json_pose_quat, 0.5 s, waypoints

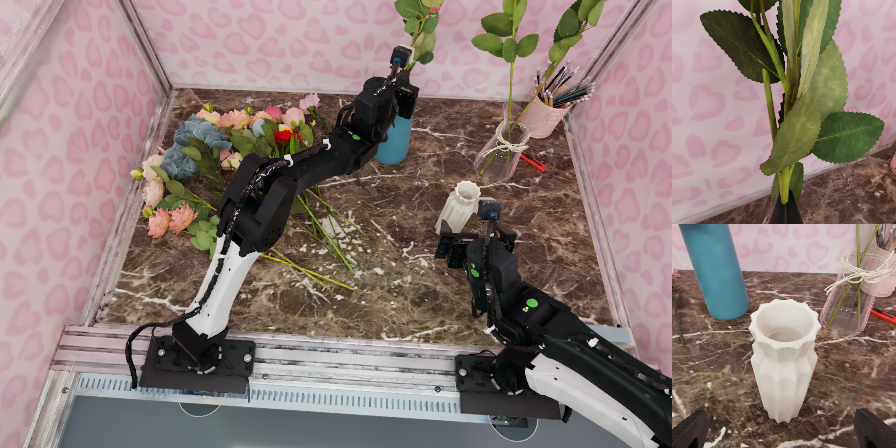R 254 -209 157, 92 2 -39, 3 -100 2, 91. L 567 -80 246, 91 -41 -4, -41 -91 -3, 0. Camera -122 28 871, 46 3 -89, 6 -100 0
{"right": {"position": [0.254, -0.209, 0.157], "rotation": [0.001, -0.833, -0.016, -0.553], "gripper": 0.091}, "left": {"position": [0.567, -0.080, 0.246], "rotation": [0.136, 0.702, -0.159, 0.681], "gripper": 0.000}}

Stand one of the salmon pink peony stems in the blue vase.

{"left": {"position": [0.567, -0.080, 0.249], "rotation": [0.136, 0.699, -0.159, 0.684], "gripper": 0.032}}
